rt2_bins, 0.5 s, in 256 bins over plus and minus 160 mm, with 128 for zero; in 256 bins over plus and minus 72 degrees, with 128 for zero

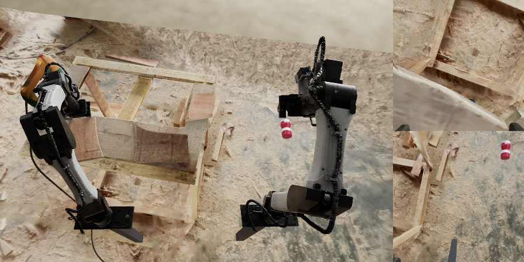R 276 -356 995, 48 -1 -88, -1 -100 1, 94. L 413 465 755, 19 6 -98, 18 -98 -2, 76. Camera -177 -20 1640, 50 -2 -87, -2 -100 1

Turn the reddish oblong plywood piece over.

0 128 128 128 128 128 128 0 118 127 129 128 128 129 52
